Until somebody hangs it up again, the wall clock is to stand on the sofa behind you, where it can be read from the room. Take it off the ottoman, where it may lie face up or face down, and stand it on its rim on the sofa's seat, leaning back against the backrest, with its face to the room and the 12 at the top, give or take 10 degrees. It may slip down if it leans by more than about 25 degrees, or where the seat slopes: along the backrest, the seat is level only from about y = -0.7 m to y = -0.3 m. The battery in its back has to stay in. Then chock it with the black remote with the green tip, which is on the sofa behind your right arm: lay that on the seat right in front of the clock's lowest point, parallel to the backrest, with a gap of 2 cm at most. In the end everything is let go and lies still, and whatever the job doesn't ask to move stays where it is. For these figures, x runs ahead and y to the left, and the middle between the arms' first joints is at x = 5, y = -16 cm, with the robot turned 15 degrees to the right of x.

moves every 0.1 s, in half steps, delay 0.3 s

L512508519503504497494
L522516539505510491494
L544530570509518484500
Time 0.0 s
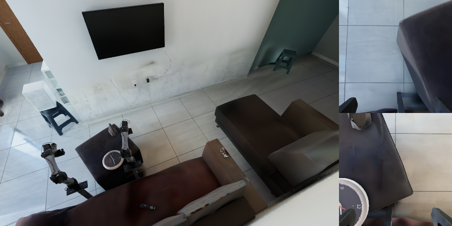C548 R372885518481589541592501539092 L209883452482588545592498540092

L561540596515524478500
L586548616520528469500
L599550623522528464500
L611550618524528459500
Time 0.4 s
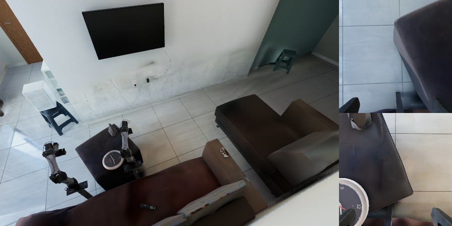C548 R372885518481589541592501539092 L214888458490588546594494533087

L618550614524526456500
L629550602521526454500
L636550594519526452500
L641552580515526448500
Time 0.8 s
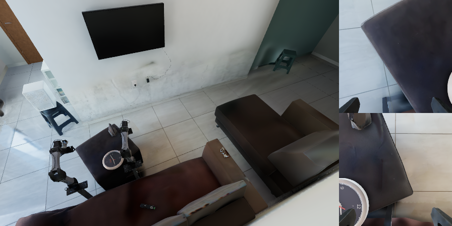C548 R372885518481589541592501539092 L230899473512586549596477517087

L643556566512526446500
L645558549509526443500
L647558534506526440500
L644556518502524439500
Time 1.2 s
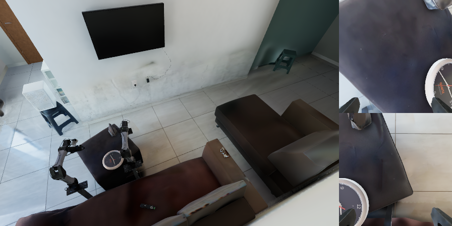C548 R372885518481589541592501539092 L248910483533581549592460505087

L636554505497524438500
L623552487493522437500
L615548475491522435500
L599542457487522437500
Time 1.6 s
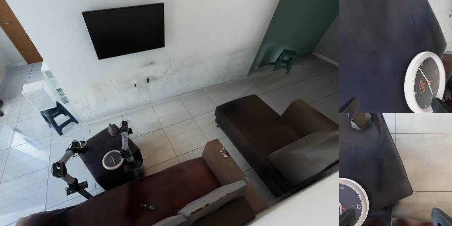C548 R372885518481589541592501539092 L269924485557571541579439497087

L588536448486522436500
L571524440485520440500
L561516436485520443500
L550502440488520451500
